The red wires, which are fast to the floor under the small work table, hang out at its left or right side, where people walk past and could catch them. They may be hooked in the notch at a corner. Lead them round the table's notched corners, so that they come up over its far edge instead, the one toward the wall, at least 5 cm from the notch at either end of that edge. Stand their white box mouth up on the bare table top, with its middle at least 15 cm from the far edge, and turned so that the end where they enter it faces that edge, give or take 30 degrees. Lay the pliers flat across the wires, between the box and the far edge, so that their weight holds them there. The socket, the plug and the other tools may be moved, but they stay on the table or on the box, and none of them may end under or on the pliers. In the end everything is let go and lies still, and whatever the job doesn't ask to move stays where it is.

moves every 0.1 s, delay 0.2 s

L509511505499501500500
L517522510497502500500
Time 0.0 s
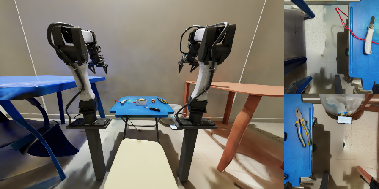C515 R591498423500588547600500502092 L414500423498589545600502502092

L517520510
L516521511498500501491
L518524513498499501491
L521528513497500501500
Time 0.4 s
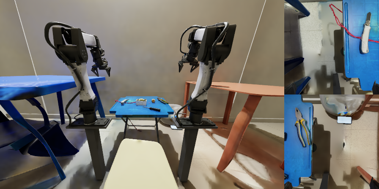C515 R591498423500588547600500502092 L420507426500590543600501497087

L521530514497499501494
L521530515497499501494
L522531515496499501500
L514521510497499501500
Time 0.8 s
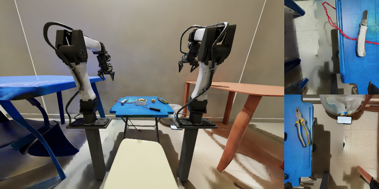C515 R591498423500588547600500502092 L429519431501592539600501494078

L514521510498499501494
L517522513499500501494
L523529515497501501500
L515522510497500501500
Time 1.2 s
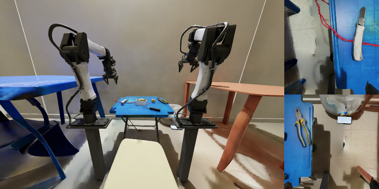C515 R591498423500588547600500502092 L434525435502593537600501492072

L515522510498499501494
L517522513499500501494
L523530515497501501500
L515523510497500501500
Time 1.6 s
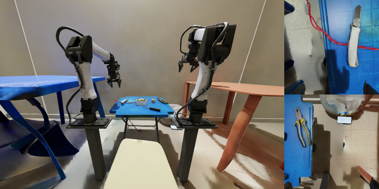C515 R591498423500588547600500502092 L441533439502594534599501490067

L515522510498500501494
L517520512499500501494
L519524512
L515521510498500501500
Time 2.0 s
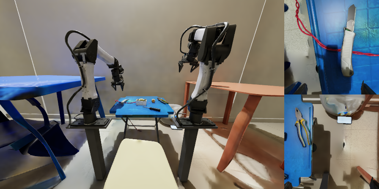C515 R591498423500588547600500502092 L448543442502596529599501487061

L512516509499500501500
L510512509
L510510509500500501500
L509507509
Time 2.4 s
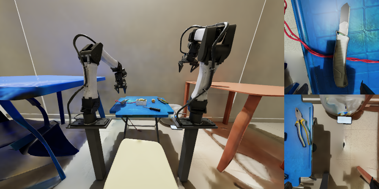C515 R591498423500588547600500502092 L451549444502597526599502486061

L508504510
L508502511
L508500512503500500500
L508501511
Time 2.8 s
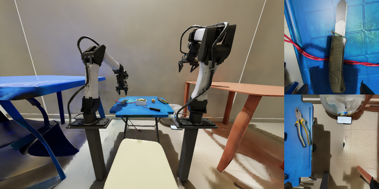C515 R591498423500588547600500502092 L453553444502597524599502486061

L507500511
L506496511
L505494510
L504494510
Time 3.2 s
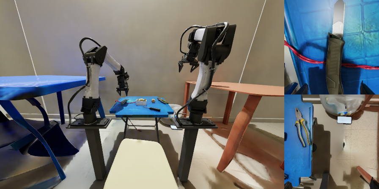C515 R591498423500588547600500502092 L454555445501597523599502486061

L504494510
L504494510
L504494509
L503494508
L501496505
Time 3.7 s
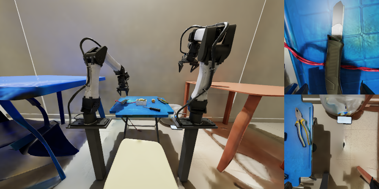C515 R591498423500588547600500502092 L455555446501597525599502486061

L500498502
hold
hold
L501512503499503500494
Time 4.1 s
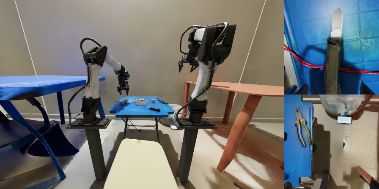C515 R591498423500588547600500502092 L455554447501597526599502486061

L501525505499505500494
L500534503498506500500
L498537497496506501500
L497536491494505501500
L497532489494505501500
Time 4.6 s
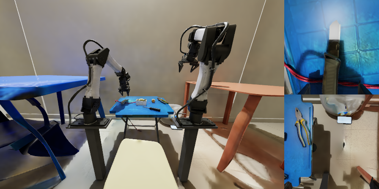C515 R591498423500588547600500502092 L457559453503595530599502483056

L497527489495504501500
L496524489495503501500
L496522489495502500500
L496522488495502500500
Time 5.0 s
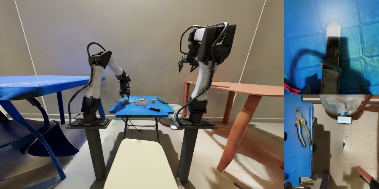C515 R591498423500588547600500502092 L457565454503595530598503481056

L496521488494502500500
L495521488494502501500
L496521489495502500500
L496516489496502500500
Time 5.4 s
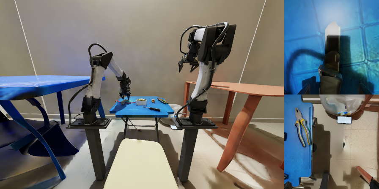C515 R591498423500588547600500502092 L458569454503596529598503480056

L495514487495502500500
L495513486495502500500
L495513486495501500500
L495513486495501500500
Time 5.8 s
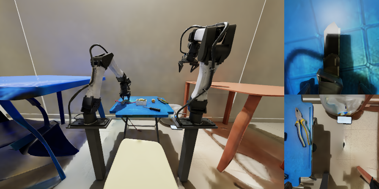C515 R591498423500588547600500502092 L458570454503596529598503480056

L495512487495501500500
L496509490496501500500
L497505494497501500500
L498503496
L499502497
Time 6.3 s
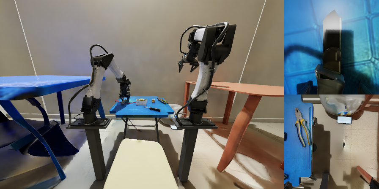C515 R591498423500588547600500502092 L457573452503596527598503479056

L499501497
L499501498
hold
hold
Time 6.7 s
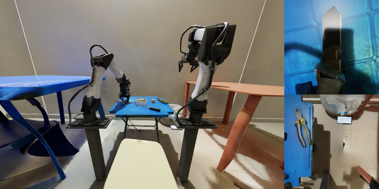C515 R591498423500588547600500502092 L457573451503597526598503479056

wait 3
L500500501500500500460
L500500501500500500460
L500499501500500500467
L500499501500500500467
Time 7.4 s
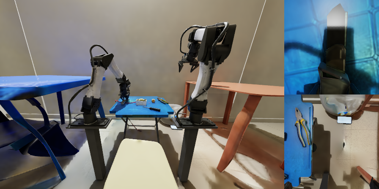C515 R591498423500588547600500502092 L457573451503597525598503479034

L500499501501500500467
L500483501
L500468500
L502455500502503499490
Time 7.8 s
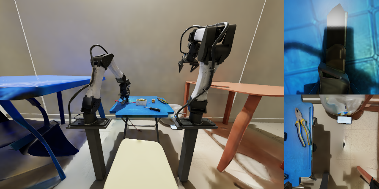C515 R591498423500588547600500502092 L456573450502597523598503479034

L506443505506506498490
L510442506510512496490
L514444504512516494490
L515455496511521494490
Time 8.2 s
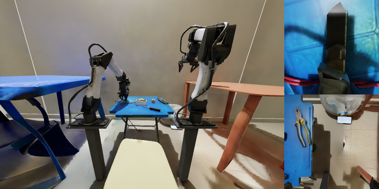C515 R591498423500588547600500502092 L455565445501599517596503473034

L516465489509524495490
L515474481507527496490
L514479476505528497490
L516480474505529496490
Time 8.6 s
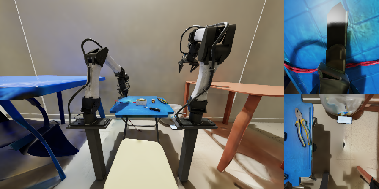C515 R591498423500588547600500502092 L457558441509598520588502453034

L516479475505529496490
L516479474505529496490
L516480474505529496490
L516480474505529496490
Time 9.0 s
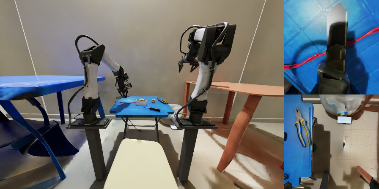C515 R591498423500588547600500502092 L459556432515598516573500432034

L516480474505528495490
L516481474506528495490
L516482474505528495490
L516483473505528495490
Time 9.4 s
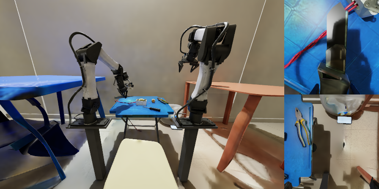C515 R591498423500588547600500502092 L461554425520597512556499417034

L515485474505528495490
L514492477505525495490
L513499480504522495490
L511513485503516496490
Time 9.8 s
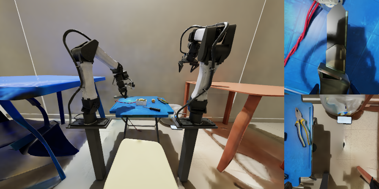C515 R591498423500588547600500502092 L463552417524597507533499405034

L510522491504512495490
L509525494504508496490
L507524494502505497490
L507521496501504498490
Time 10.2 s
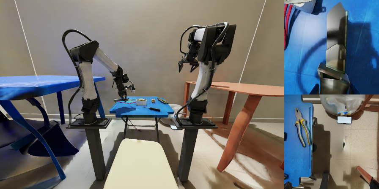C515 R591498423500588547600500502092 L464562414527596506520501402034

L507516496500503498490
L507512497501502497490
L507510498501502497490
L507508498501502497490
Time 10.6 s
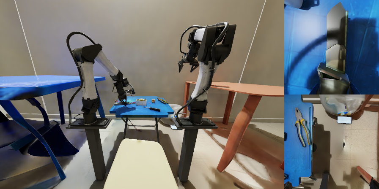C515 R591498423500588547600500502092 L464568413526596506520501402034

L507507498500502497490
L507506498501502497490
L507505498501502497490
L507505498501502498490
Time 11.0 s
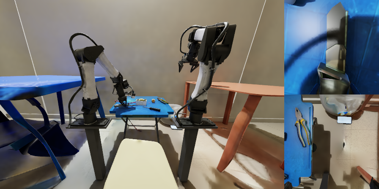C515 R591498423500588547600500502092 L464572413527596506519501402034

L507503499501502498490
L507501499501502497490
L507499499501502497490
L507499499501502497490
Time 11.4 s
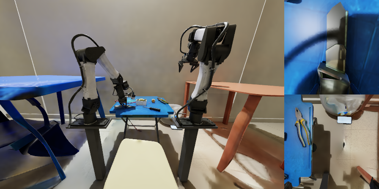C515 R591498423500588547600500502092 L464573413527596505519500402034

L507499499501502497490
L507499499501502497490
L507499499501502497490
L507499499501502497490
L507499499501502497490
L505499497
L505499497
L504499497
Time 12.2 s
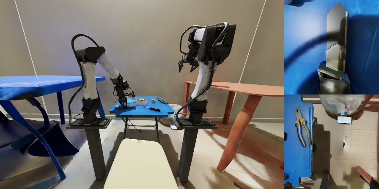C515 R591498423500588547600500502092 L465573414528596506519501402034

L503499497
L501499498
L501499499
hold
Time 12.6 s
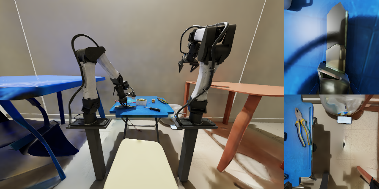C515 R591498423500588547600500502092 L466573413529596506518501402034

hold
hold
hold
L499499500500499501528
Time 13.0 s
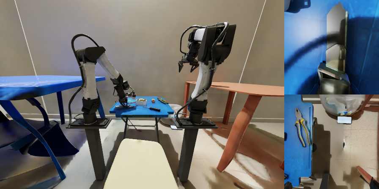C515 R591498423500588547600500502092 L466573413529595506517501402034

L499499500500499501528
L499499501500499501522
L497500502
L497500503
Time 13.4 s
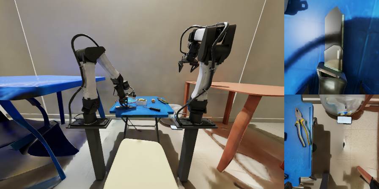C515 R591498423500588547600500502092 L467573412530595505517500401060

L497500503
L492483502
L488465501
L496451511504501501500
L507444526509504500500
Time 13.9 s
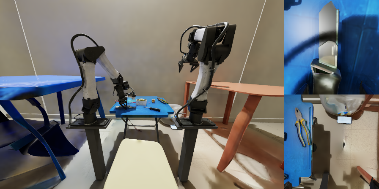C515 R591498423500588547600500502092 L464571407526596498517494402060

L522457533509507502510
L531472532508510505510
L534485529505510506505
L533493527503510508509
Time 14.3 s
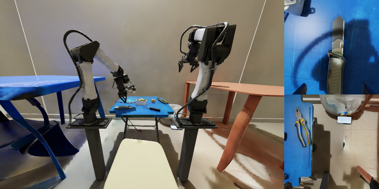C515 R591498423500588547600500502092 L469556414525597503513499401070

L535493529504509508508
L539493531505510508500
L528495524505507506500
L528496524504507506508
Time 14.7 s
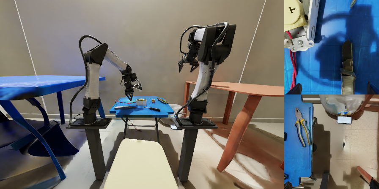C515 R591498423500588547600500502092 L481555421516599500501499400078

L529495524503508507508
L534495527504509507500
L529497523504509506500
L524497521505507504507
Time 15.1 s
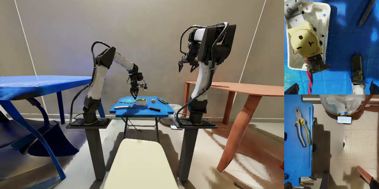C515 R591498423500588547600500502092 L490554427509600498493499400085

L520498519504506504507
L518498517504506503500
L516500515503505503500
L513500512503505503500
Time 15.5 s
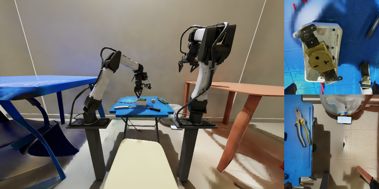C515 R591498423500588547600500502092 L496553431505600499488500401091

L512500512503504502500
L512500511503504502500
L512500511503504502500
L512501510503504502500
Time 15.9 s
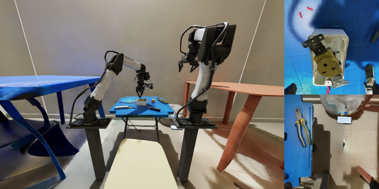C515 R591498423500588547600500502092 L498552432503600499486500401091

L509502509502504501500
L506502507502503501500
L504502506502503501500
L504501506502502501500
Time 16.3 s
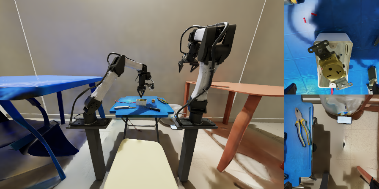C515 R591498423500588547600500502092 L500552433501600500484500401091

L504501506502502500500
L504502506502502500500
L503502505
L502502503
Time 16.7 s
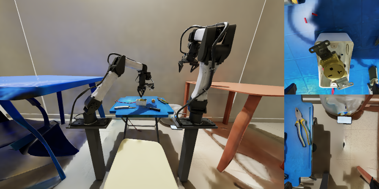C515 R591498423500588547600500502092 L501552434501600500484500401091

L502500502
hold
hold
hold
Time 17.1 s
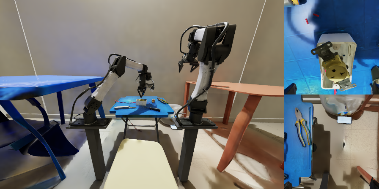C515 R591498423500588547600500502092 L501553435501600501482501402091

hold
L498512499
L496524498500499500500
L492533494
L489530491498498503500
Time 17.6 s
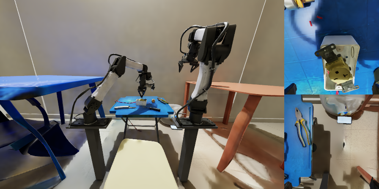C515 R591498423500588547600500502092 L502558436502600502482503402091

L492521494
L493514494
L493512495
L494511494
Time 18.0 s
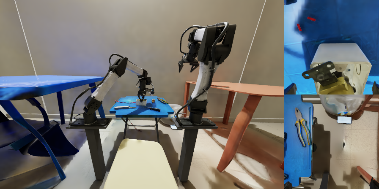C515 R591498423500588547600500502092 L501565435501600502482502402091

L494510494
L494510494
L494510494
L494510494
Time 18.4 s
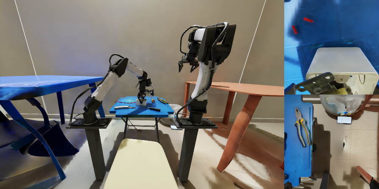C515 R591498423500588547600500502092 L501568435501600502482503402091

L494511494
L494509494498498501500
L494507494498498501500
L494506494498498501500
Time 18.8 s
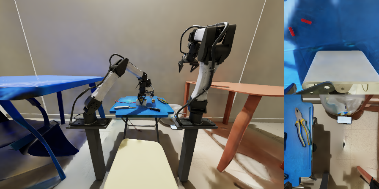C515 R591498423500588547600500502092 L501570435502600503482503402091

L493506494498498501500
L494505494498498501500
L494505494498498501500
L496502496
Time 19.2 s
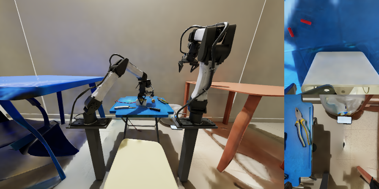C515 R591498423500588547600500502092 L501571435501600502482503402091

L498499498
L499497499
L500496500
L500496500
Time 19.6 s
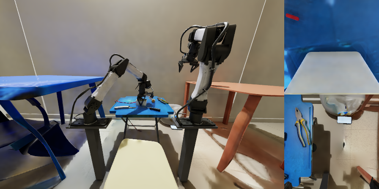C515 R591498423500588547600500502092 L499572433500600501484501401091

L501495501
L501495500
L502494500
L502495501
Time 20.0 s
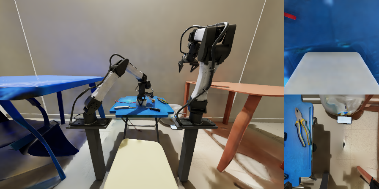C515 R591498423500588547600500502092 L499573433499600501484501401091

L501496501
L501498500
hold
hold
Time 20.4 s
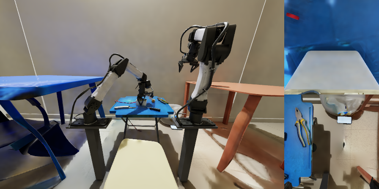C515 R591498423500588547600500502092 L500572433500600501484501401091

hold
hold
L500500500500500500460
L500500500500500500460
L500500500500500500460
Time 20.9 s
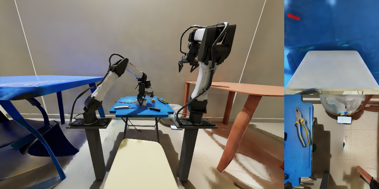C515 R591498423500588547600500502092 L500572433501600501484501401070

L500500500500500501460
L500500500500500501460
L500500501500500501460
L498484502
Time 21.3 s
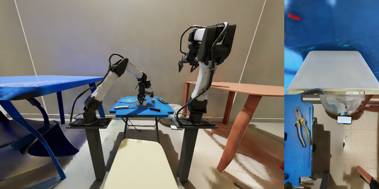C515 R591498423500588547600500502092 L500572433501600501484501401059

L497468503
L490457509501502499490
L486451518504504496490
L474460524505506496490
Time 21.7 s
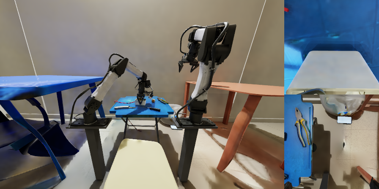C515 R591498423500588547600500502092 L497565432497600497484497401059

L467471526504508496490
L464482522502509498490
L461490517501511500490
L459495513499511501490
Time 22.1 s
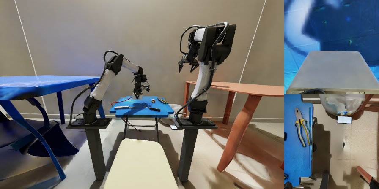C515 R591498423500588547600500502092 L488556439502600502481502402059

L458497513499512501490
L468498510500510501490
L468497510500510500490
L466496511500511500490
